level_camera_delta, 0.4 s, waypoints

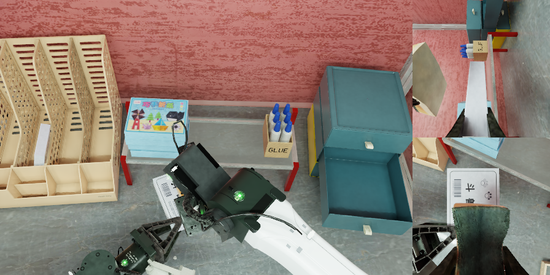R 6 683 323, -17 89 42, 92 -2 40, 47. L -44 756 318, 72 1 70, -1 100 -1, 23. Camera 925, 2 82 58, 100 -2 0

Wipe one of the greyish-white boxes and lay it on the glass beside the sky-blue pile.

R501500503502502498495 L498493501502499498477
